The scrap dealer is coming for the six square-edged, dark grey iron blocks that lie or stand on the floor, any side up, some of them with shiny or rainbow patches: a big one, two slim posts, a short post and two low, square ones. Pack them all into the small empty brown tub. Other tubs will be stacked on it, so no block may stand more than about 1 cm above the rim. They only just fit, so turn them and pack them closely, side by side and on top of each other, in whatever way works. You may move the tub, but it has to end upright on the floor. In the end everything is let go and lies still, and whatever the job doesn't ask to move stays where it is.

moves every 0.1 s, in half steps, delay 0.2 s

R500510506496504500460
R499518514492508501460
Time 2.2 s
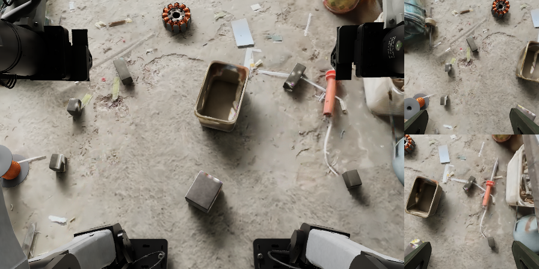C569 R563600316501589546600499501092 L447604316499587549600501501092

R500538530486516501478
R499554542484522501500
R500564550484526503500
R502570552484528503500
R502570552486528503500
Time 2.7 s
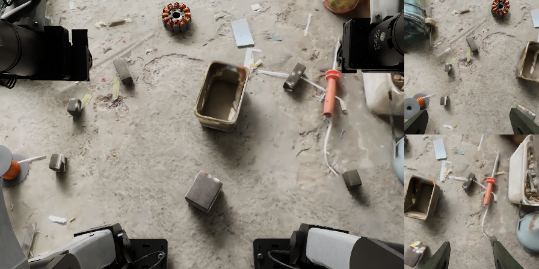C569 R562606322502592539600500496050 L447604316499587549600501501092

R500570552486526503500
R500570550486526503500
R500570552486526503500
R498570552486526503500
R498568554486526503500
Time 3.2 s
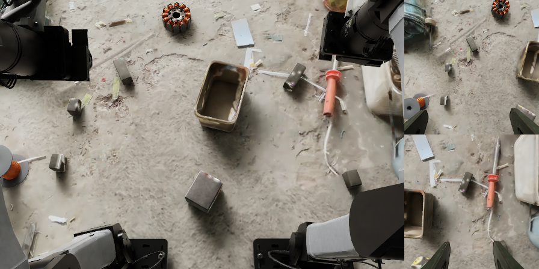C569 R562620332505596529599500483050 L447604316499587549600501501092

R498564556488524505500
R497554564494524504500
R497548568496524504500
R495546569496524504500
R495544565494526504500
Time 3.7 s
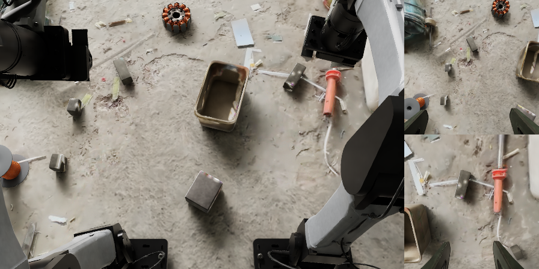C569 R562639342505599512595499469050 L447604316499587549600501501092

R494538559494526506500
R494528549494524506500
R493522539495524508500
R492516533495524508500
R494510529497520508500
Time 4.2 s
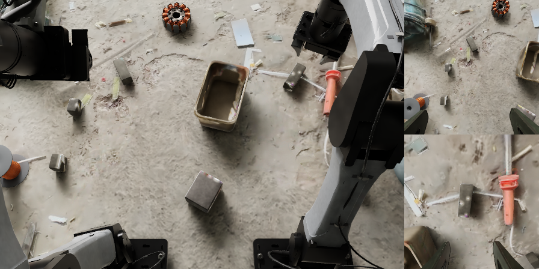C569 R562649351504600503590498457050 L447604316499587549600501501092

R494510523499518508500
R493510517500514506500
R493510513500514506500
R495508512500512506500
R495510512502508506500
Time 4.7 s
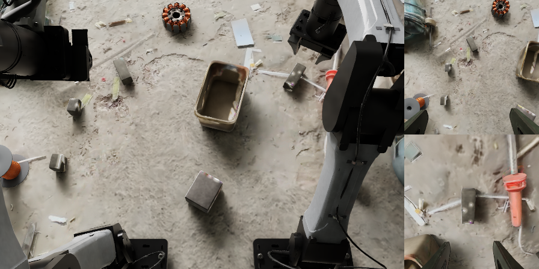C569 R562653355501600498585498448050 L447604316499587549600501501092

R495512512502506504500
R495510508502504504500
R497510508
R496510506
R496510502
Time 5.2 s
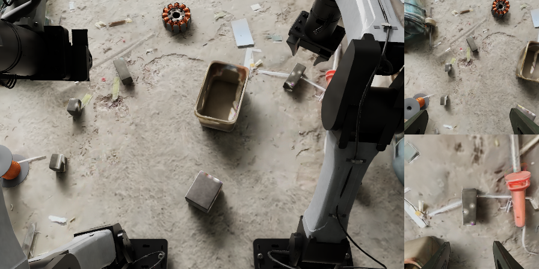C569 R561655355500600497584498446050 L447604316499587549600501501092

R496510502
R496510502
R496508502
R498506500
R500506500
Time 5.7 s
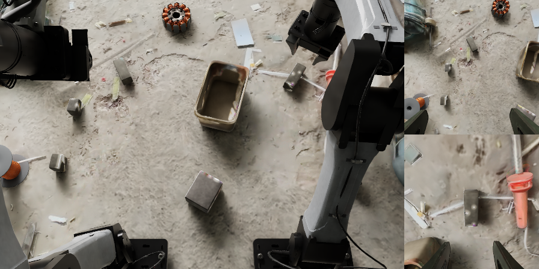C569 R561655356499600498584499446050 L447604316499587549600501501092

hold
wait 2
R502506502
R502510502
R502522500
R502530498
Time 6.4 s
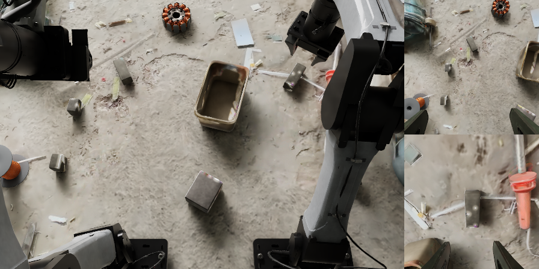C569 R561656356499600498583500445050 L447604316499587549600501501092

R502542498
R502548498
R502550496
R502544494
R502530496
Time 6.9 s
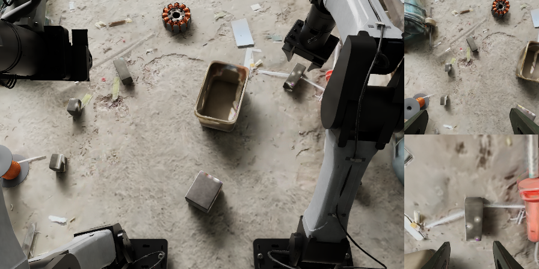C569 R561664357499600498583500445050 L447604316499587549600501501092

R502524498
R502520498
R502520498
R502514498
R502514498
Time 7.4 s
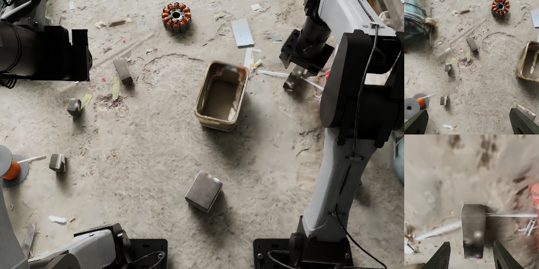C569 R561671356499600498583500445050 L447604316499587549600501501092

R502514498
R502514498
R502512498
R502510500
R502506500
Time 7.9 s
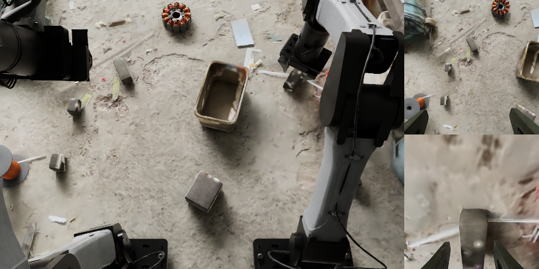C569 R561674356499600498583500445050 L447604316499587549600501501092

hold
hold
hold
hold
R502500500500500500460
R502500500500500500460
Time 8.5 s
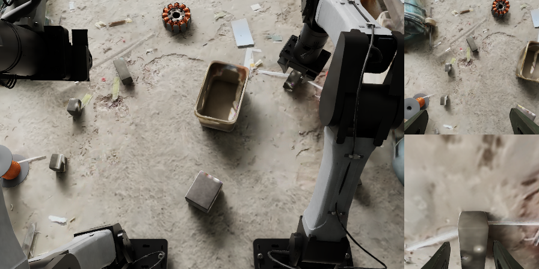C569 R561675356499600497583500445050 L447604316499587549600501501092

R502500500500500500471
R502500500500500500473
R502500500500500500473
R502500500500500500473
R503480512506500500490
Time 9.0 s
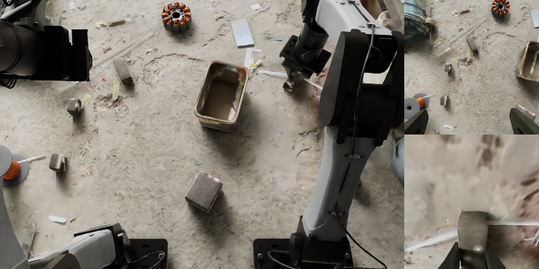C569 R561675356498600497583500445027 L447604316499587549600501501092

R504462526512500499490
R504462526512500499490
R504464526512500499490
R504464526512500499490
R502464526512500499490
R501460518508500499490
R503454512506500498490
R495438510506492498490
R489424509506484498490
R483404513510468499490
R477388518514454499490
R469374514516444499490
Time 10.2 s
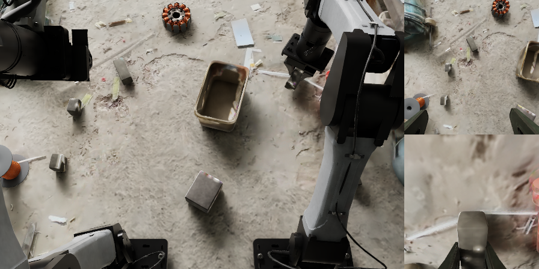C569 R561671354498600493584498446027 L447604316499587549600501501092

R457364513518438499490
R445378510520436501490
R442394508520436501490
R436416501520436501490
R432428497518436501490
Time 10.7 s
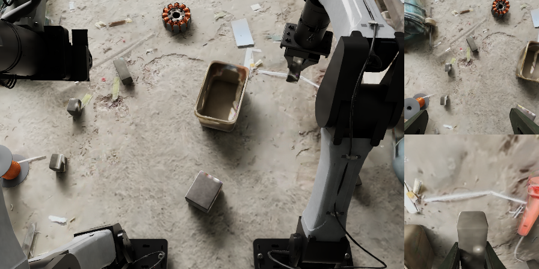C569 R556659352499599490597499474027 L447604316499587549600501501092

R427436491518438501490
R426444481514438501490
R428450479512438501490
R428452481512438501490
R428452481512438501490
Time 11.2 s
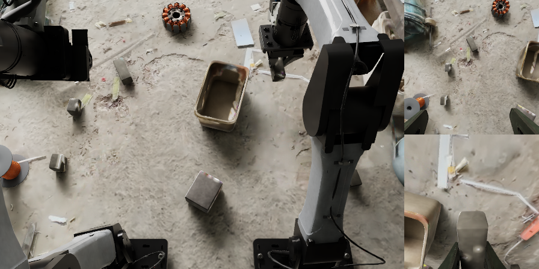C569 R544655350500600491600501507027 L447604316499587549600501501092

R428450481514438501490
R428450481514438503490
R430450481514438503490
R437452483514440503490
R441452482512440503490
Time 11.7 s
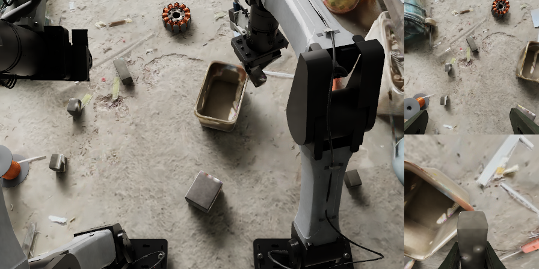C569 R530655346502600491589502545027 L447604316499587549600501501092

R447452484512438503490
R451452486512438503490
R459452487512438503490
R465452490512438503490
R471456492512436503490
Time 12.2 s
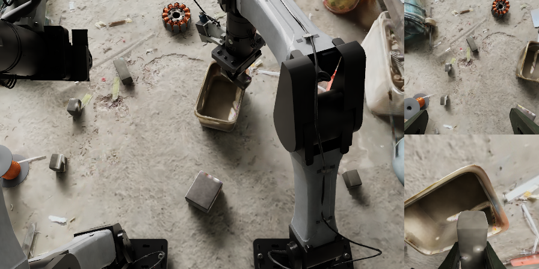C569 R520655343503600492568504573027 L447604316499587549600501501092

R473458494512436503490
R478466496512446503490
R484472497512458503490
R490476495510470503490
R491474493508476501490
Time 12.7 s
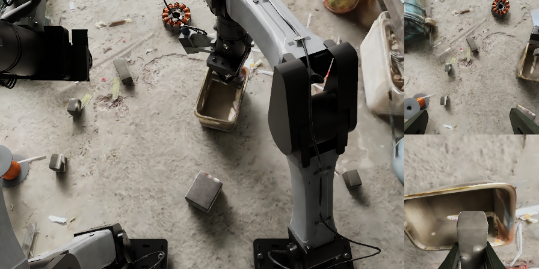C569 R516656342504600494541504591027 L447604316499587549600501501092

R492474495510482503490
R490476497510488503490
R491474493510490501490
R492466495510492501490
R490462497510492503490
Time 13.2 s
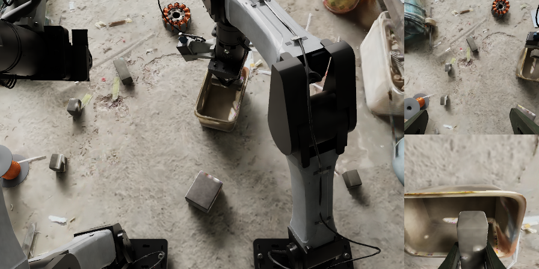C569 R516659342504600494532505595027 L447604316499587549600501501092

R490460497510494503490
R490460497510494503490
R490460497510494503490
R492462497510494503490
R494470498508496501490
R498486500
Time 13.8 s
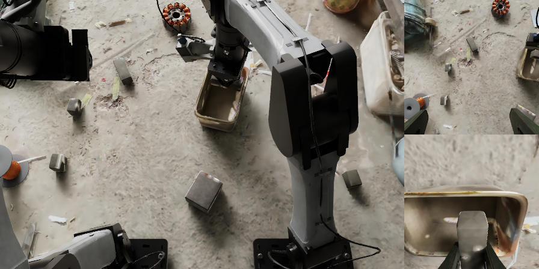C569 R516658341503600495530504595027 L447604316499587549600501501092

hold
R502506500
R502504500
R500504500
R500504500
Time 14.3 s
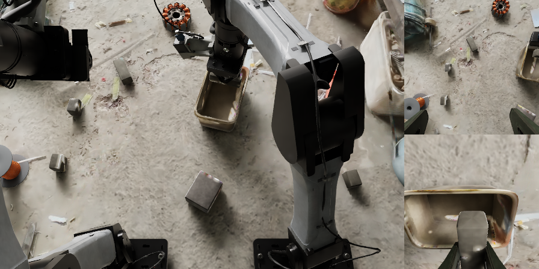C569 R515654341502600499529501596027 L447604316499587549600501501092

R500504500
R500504500
R500504500
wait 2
R498508498
R498512498
R498522498
R498532498498498500490
R500542496
R500548496
R500554494
R500554496
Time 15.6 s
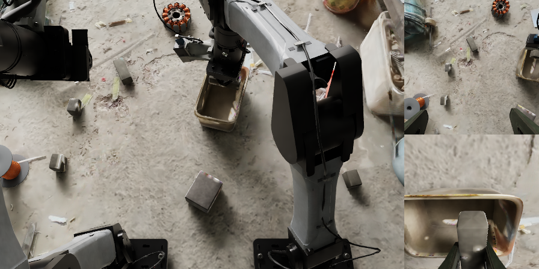C569 R515658341502600499528500596027 L447604316499587549600501501092

R500556494
R502554494
R502548494
R502544494494500498490
R502540494
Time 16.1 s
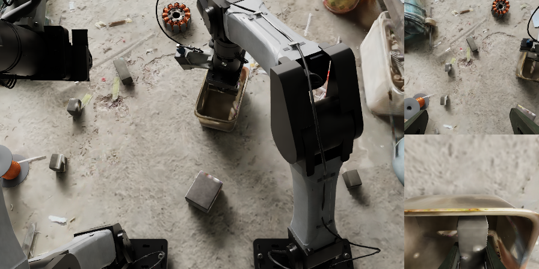C569 R515665342502600501528499596027 L447604316499587549600501501092

R502540494
R502534494
R502534494
R500536496
R500534494
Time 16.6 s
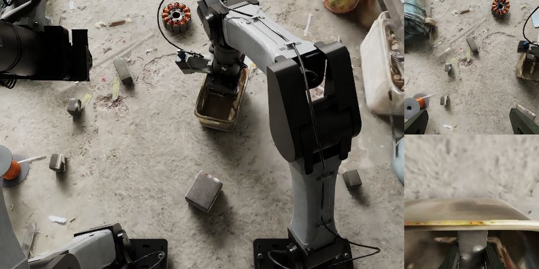C569 R515669341502600500528499596027 L447604316499587549600501501092

R501534492494500498490
R501532492
R502528494
R502526494
R502524494
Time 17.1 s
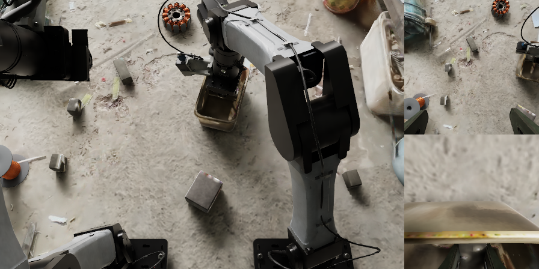C569 R515671341502600500528499596027 L447604316499587549600501501092

R502524496
R502520494
R500512496
hold
hold
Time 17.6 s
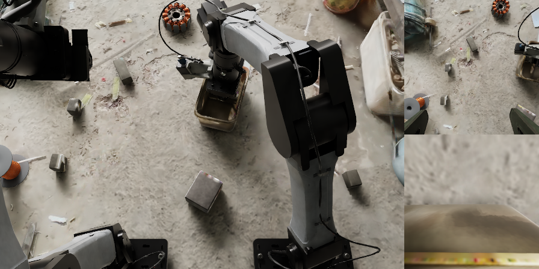C569 R515674341503600498528501596027 L447604316499587549600501501092

hold
R498500502500500500514
R498498502500500502506
hold
hold
hold
